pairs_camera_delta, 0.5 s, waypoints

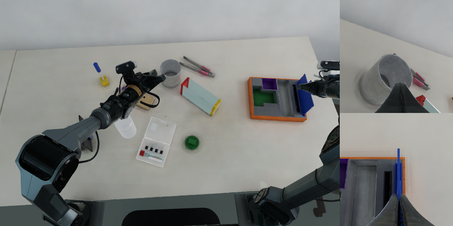R 534 -100 846, 4 -19 98, 100 7 -2, 3. L -58 -144 812, 41 -58 70, 82 -10 -56, 0. Camera 860, -1 -39 -92

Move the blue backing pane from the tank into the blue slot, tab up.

R: position x=+1 y=+5 z=+2 rotation rx=+1.8 ry=+0.2 rz=+0.0 grip=-3 | L: position x=+0 y=+0 z=+0
